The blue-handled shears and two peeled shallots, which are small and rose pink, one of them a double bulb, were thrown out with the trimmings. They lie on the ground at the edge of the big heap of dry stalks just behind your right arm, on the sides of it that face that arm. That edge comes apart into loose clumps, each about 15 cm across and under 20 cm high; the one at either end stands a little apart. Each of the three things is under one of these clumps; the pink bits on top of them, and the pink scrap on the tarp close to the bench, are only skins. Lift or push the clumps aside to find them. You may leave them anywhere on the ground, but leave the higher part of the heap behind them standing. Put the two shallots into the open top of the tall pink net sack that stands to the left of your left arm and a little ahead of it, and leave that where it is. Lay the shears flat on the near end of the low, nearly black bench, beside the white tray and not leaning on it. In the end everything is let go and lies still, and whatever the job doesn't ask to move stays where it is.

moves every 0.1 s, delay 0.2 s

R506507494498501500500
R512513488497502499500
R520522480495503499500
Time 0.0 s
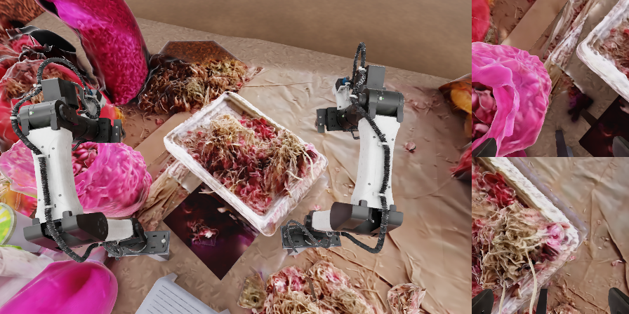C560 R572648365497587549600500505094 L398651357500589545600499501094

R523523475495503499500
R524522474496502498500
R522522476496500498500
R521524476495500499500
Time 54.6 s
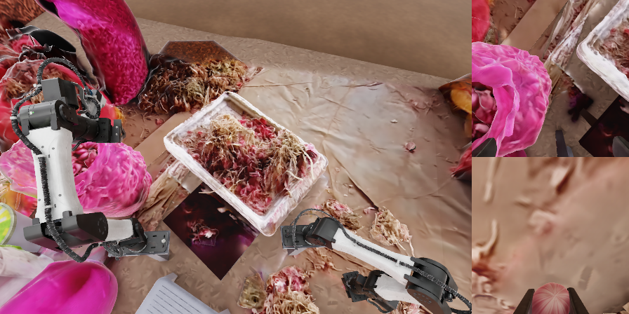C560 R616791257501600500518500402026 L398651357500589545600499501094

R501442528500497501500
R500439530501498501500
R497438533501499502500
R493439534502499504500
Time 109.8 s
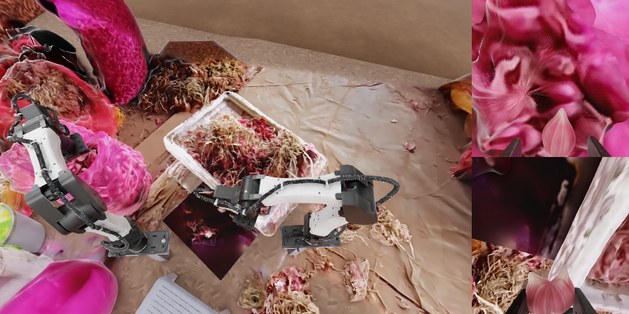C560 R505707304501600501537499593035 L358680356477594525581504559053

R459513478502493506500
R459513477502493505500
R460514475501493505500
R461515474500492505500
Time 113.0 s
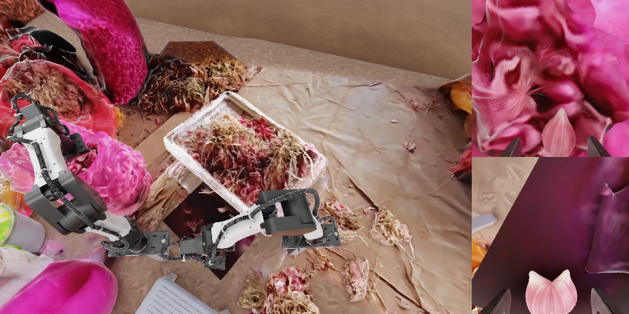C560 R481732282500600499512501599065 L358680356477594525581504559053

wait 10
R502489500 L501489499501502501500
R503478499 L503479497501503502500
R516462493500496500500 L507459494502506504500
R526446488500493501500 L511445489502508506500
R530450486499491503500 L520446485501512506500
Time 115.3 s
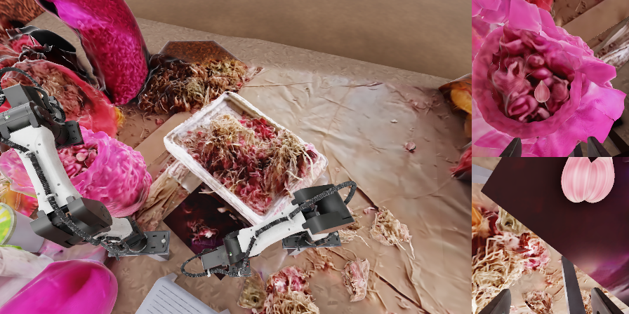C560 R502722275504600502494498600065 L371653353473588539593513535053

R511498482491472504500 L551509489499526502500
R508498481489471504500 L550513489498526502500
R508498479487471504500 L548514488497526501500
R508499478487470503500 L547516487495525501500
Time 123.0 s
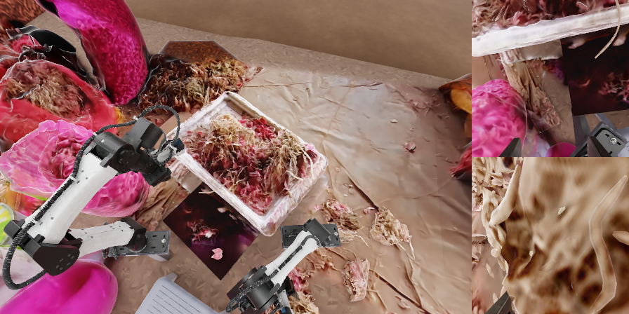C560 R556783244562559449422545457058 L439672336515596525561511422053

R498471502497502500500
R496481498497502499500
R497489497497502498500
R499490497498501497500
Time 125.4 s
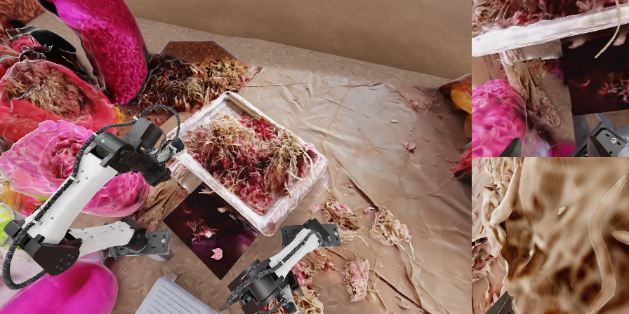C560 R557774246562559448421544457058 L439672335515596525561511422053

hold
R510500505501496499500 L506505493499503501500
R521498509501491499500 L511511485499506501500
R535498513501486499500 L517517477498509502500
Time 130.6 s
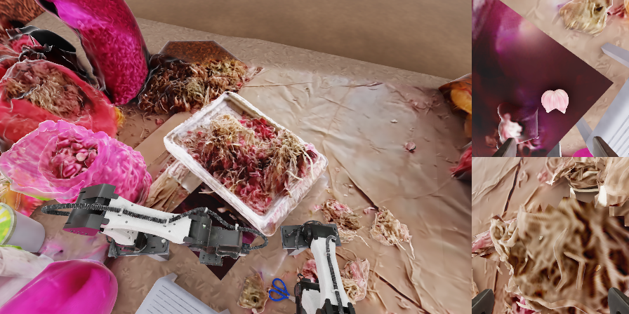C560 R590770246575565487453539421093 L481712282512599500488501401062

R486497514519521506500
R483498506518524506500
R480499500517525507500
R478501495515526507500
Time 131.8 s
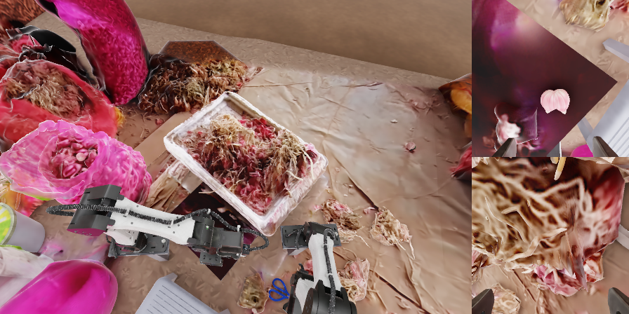C560 R575770251552584484415550485093 L480716282506600500488501401062

R480503503517527508500 L500536498501498502500
R480504504517528508500 L500528498
R480505502517528508500 L496526499
R480506498516528508500 L494519499
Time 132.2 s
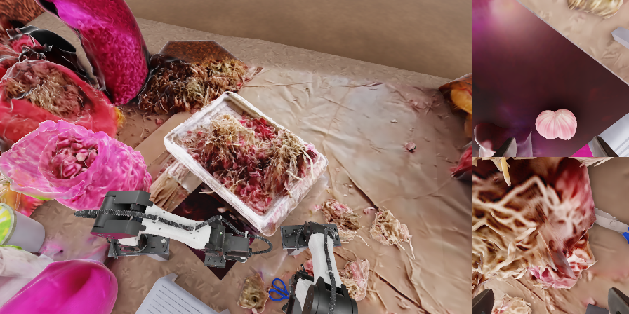C560 R571771251542590486411544512093 L481728282498600501489501401062

R480506497516528509500 L494513499
R483506497514529507500 L493509499
R485505499511530505500 L491508500
R488506500509531504495 L490508500
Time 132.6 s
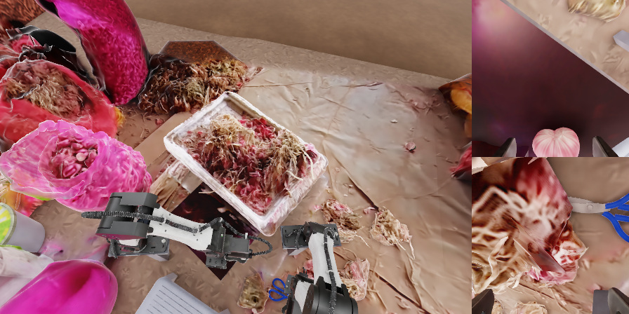C560 R566773250533594491416533543093 L482731282500600501489501401062

R489507501509531503495 L489508500501498503500
R489509500508532503492 L491506501501498502495
R489510499507533503493 L494504501500499502495
R488511497506533504492 L497502501500499501492
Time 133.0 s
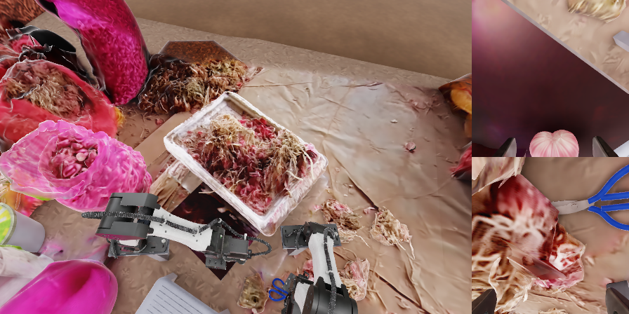C560 R564775250530595492430528566087 L480733281499600501490501401061

R488511495505534505494 L499501500500500500492
R488512494505534505492 L500500501500500500492
R488512493505533505494 L500500501500500500492
R488512493505533504493 L500500500500500500492
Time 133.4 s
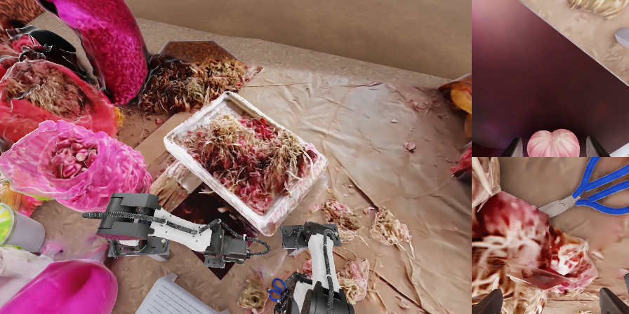C560 R563777251526596490452521585076 L480733281499600501491501400049

R489512492505533505495 L500500500500500500492
R490512493505532505493 L500500500500500500492
R491513494505532505495 L500500500500500500492
R490513495505533505493 L500500500500500500492
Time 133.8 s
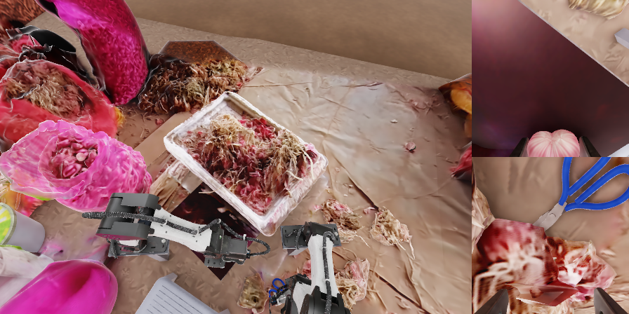C560 R562781249522597490479515597068 L480733281499600501491501400038

R490513495505533505495 L500500500500500500492
R490512495505533505493 L500500500500500500495
R490512494505533505495 L500500500500500500495
R491513496505533505493 L500489501500500497506
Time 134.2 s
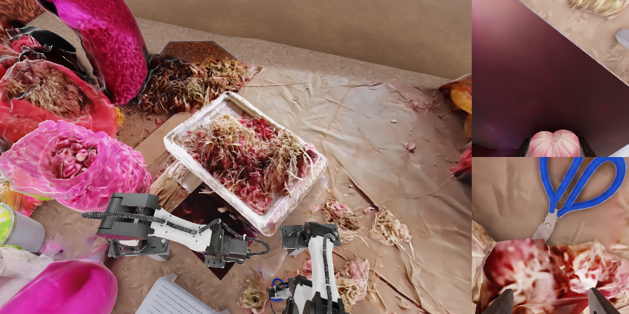C560 R561784248518598490507509599059 L480733281499600501491501400035

R491513497506533504495 L501478502499500495500
R492509499504525504500 L501478502499500495500
R492506500503517504500 L502472502499500493500
R494504502503511504500 L499472502499501494500
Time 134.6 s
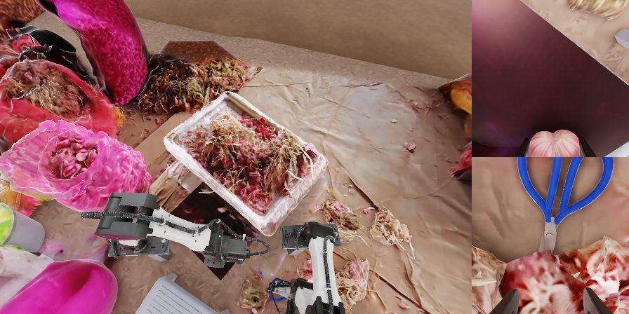C560 R560787246514599490534504594053 L480731281502600501491501400035

R495504502502508504500 L496472503499501496500
R495504503502507504500 L495474503500501497500
R495504505502506503500 L494477503500501498500
R496503503502505503500 L495479503500501498500
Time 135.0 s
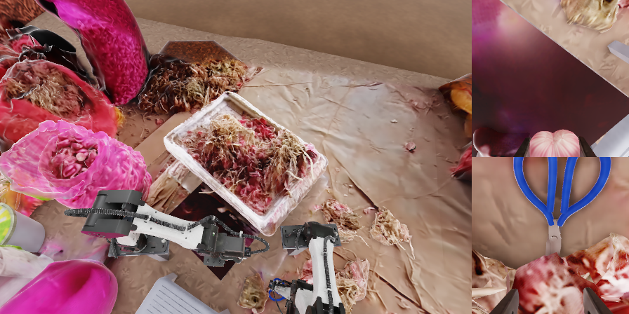C560 R559788246513599490540504591053 L482726281508600500491501400035

R496502501501504503500 L496479503500501497500
R496502501501503503500 L497480503499501497500
R497502501500502502500 L497480503499501497500
R498502500 L497481503
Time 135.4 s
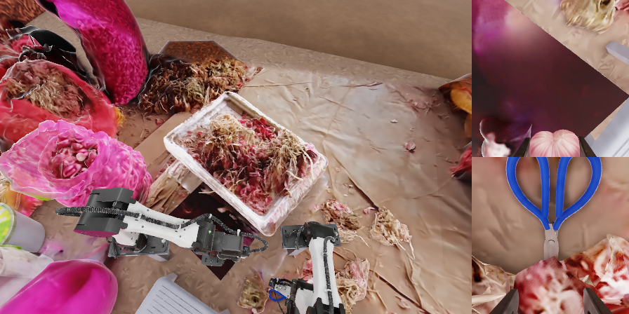C560 R559788247511599492544502590053 L481722281510599500491501400035

R499501499 L497484503
L498486503
L499487503
L500487503
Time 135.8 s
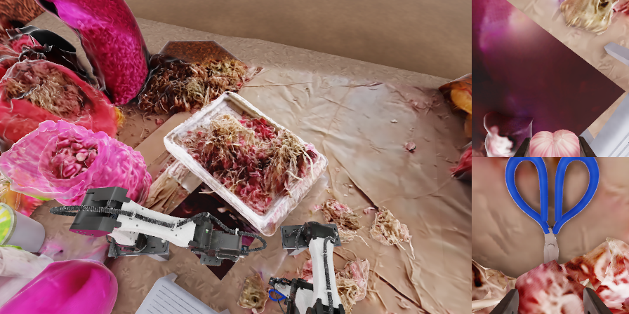C560 R558789247510599492545503589053 L480721281510599500491501400035

L501487503
L501487503
L501488502
L502491500
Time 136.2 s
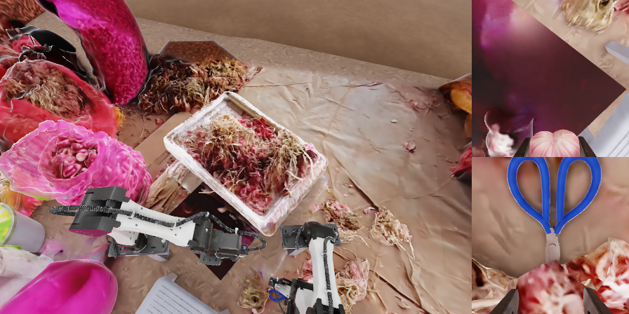C560 R558789247509599491545503589053 L480719282510599500491501400035

L503494499
L503497498
L503498499
hold
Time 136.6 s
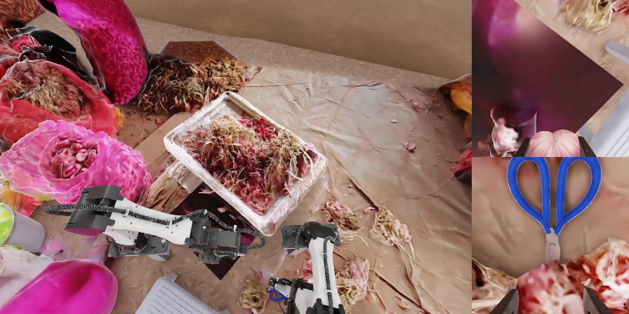C560 R558789247509599491545503589053 L480718282511599500490501401035

hold
hold
hold
hold
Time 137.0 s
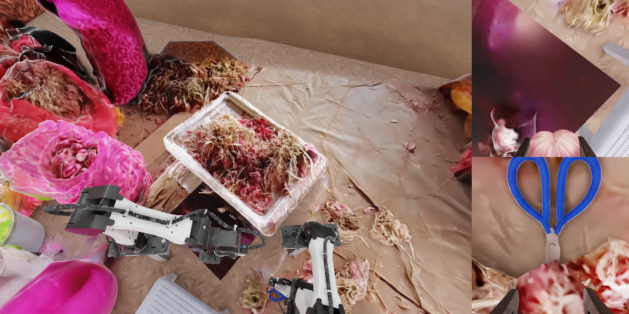C560 R558789247509599491545503589053 L480717282512599499490501401035

R503510499
R506521498
R508533497
R509538495
R507537493
R504533492498503500500
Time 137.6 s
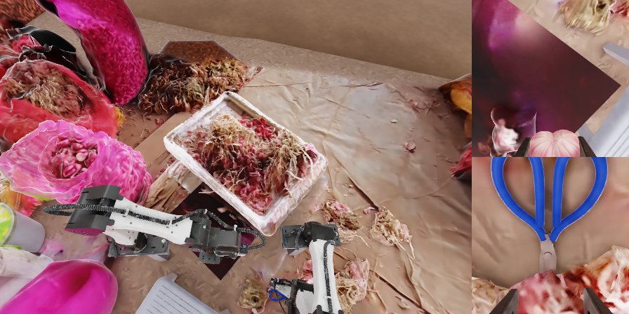C560 R560797247510599493544502590053 L480717282512599499490501401035

R501524493499503501500
R500517495499503501500
R500508496
R499504498
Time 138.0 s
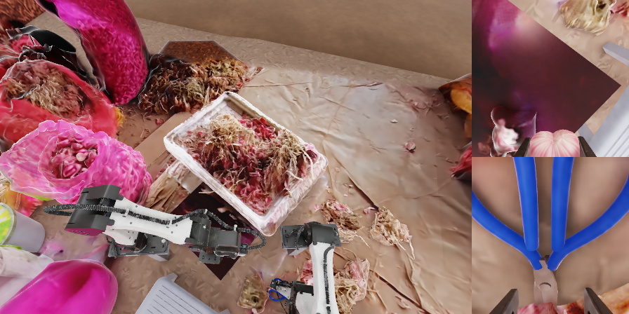C560 R562808245510599492544502590053 L480717282512599499490501401035

R498501500500502500495
R498501499500502501495
R498501500500502501490
R499501500500501501490
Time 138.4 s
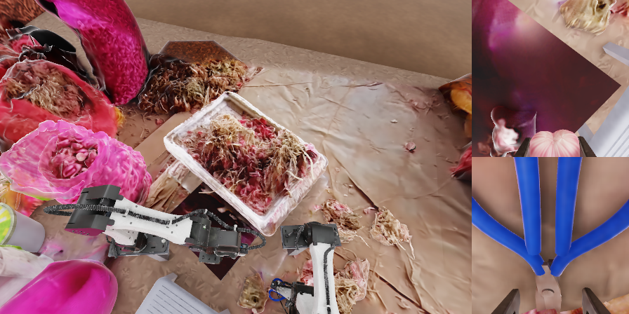C560 R563809245510599492545503589049 L480717282512599499490501401035

R498501500500501500490
R499500500500501500490
R499500500500500500490
R500500500500500500490
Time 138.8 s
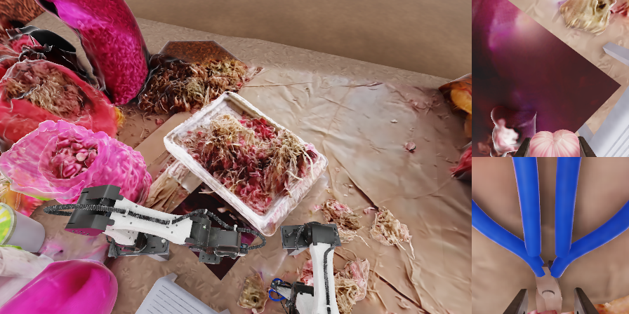C560 R562809245510599492545503589033 L480717282512599499490501401035

R500500501500500500490
R500500500500500500490
R500500501500500500490
R500500501500500500490
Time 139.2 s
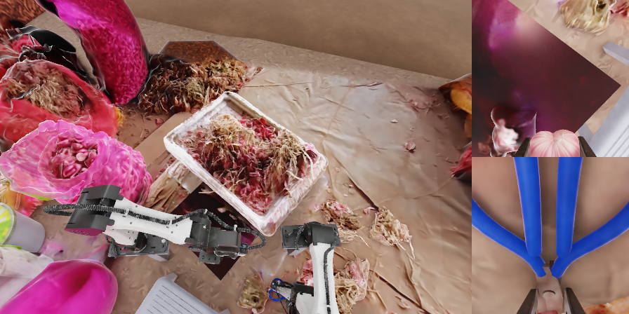C560 R562809245510599492545503589021 L480717282512599499490501401035

R500500501500500500491
R500500501500500500495
R500500501500500500495
R494494504504500506495
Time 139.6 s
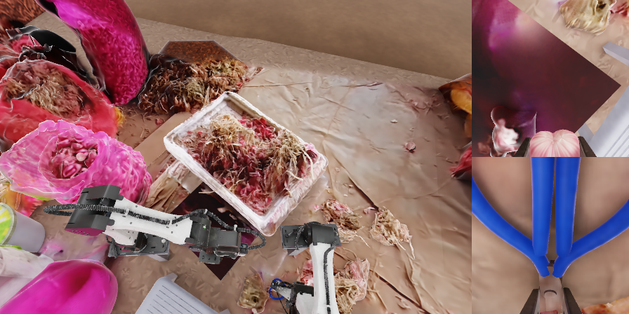C560 R562809245510599491545503589019 L480717282512599499490501401035

R488487508507500512505
R481481511510500517500
R478475512512500520500
R470469513511501519500
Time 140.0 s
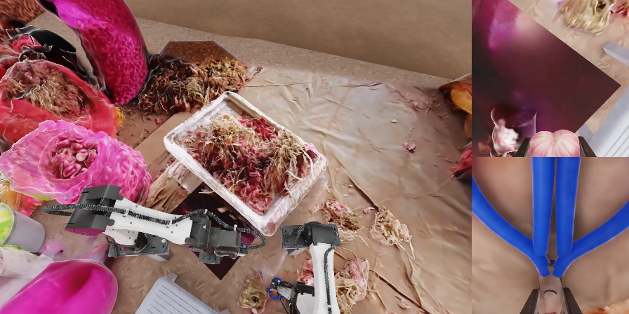C560 R561808247503600495545503589019 L480717282512599499490501401035

R464464516510501518500
R464451520508501512500
R465442521506500507500
R474450514504499503500
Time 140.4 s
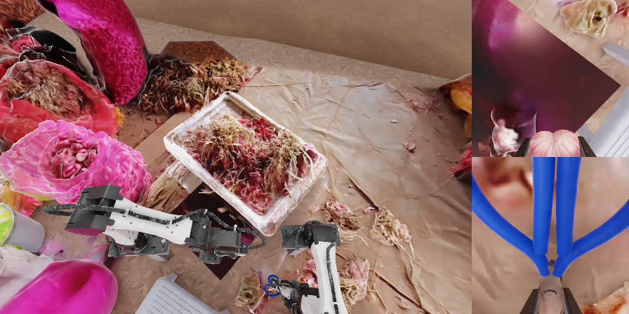C560 R553799250488599502546504589019 L480717282512599499490501401035

R484465507502496501500
R494483503502495501500
R498490507504495500500
R499492506504497500500
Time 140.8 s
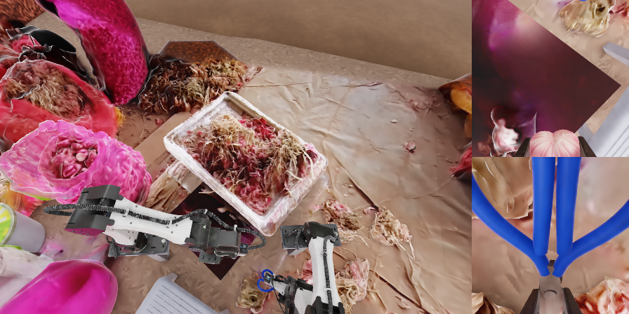C560 R547787251485599502548506588019 L480717282512599499490501401035

R499492503503497500500
R498492502
R498492501
R498494501
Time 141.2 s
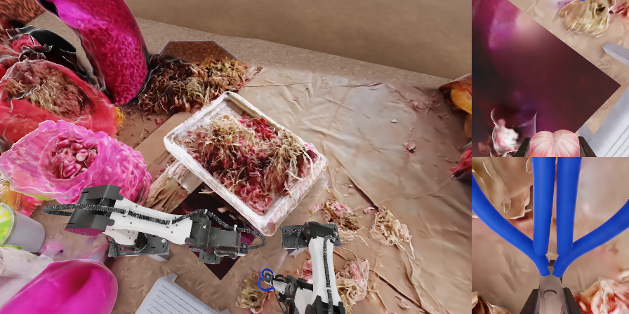C560 R547787253486599504546503589019 L480717282512599499490501401035

R498496503
R499499504
R499499503
hold
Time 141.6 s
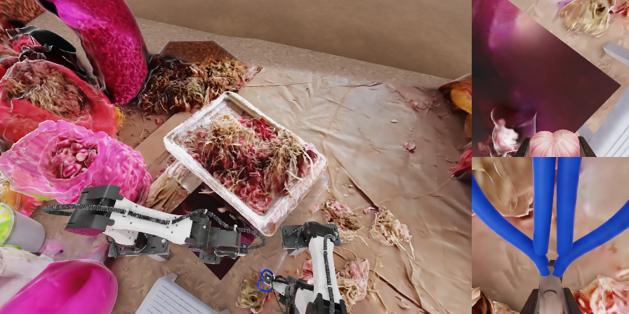C560 R547785253486599504544502590019 L480717282512599499490501401035

hold
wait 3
R498490499499501500500 L494495507501497499500
R496479500498501499500 L489489515502494499500
R493460500498502498500 L478477528503489498500
